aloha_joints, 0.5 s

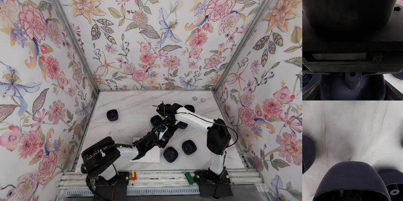R joints 43 112 92 -70 0 93, 268 -51 104, 1 0 -100, -76 -65 -1, 36. L joints -56 89 27 41 -6 -2, 243 -23 114, 61 -70 -37, -76 -65 -1, 83. Camera -126 75 910, 64 -1 -77, -2 -100 0
[-0.976, 1.559, 0.466, 0.707, -0.108, -0.040, 0.86, 0.756, 1.952, 1.609, -1.226, 0.009, 1.617, 0.38]

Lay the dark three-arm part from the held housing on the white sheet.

[-0.975, 1.557, 0.466, 0.714, -0.109, -0.040, 0.75, 0.753, 1.943, 1.645, -1.284, 0.010, 1.615, 0.27]
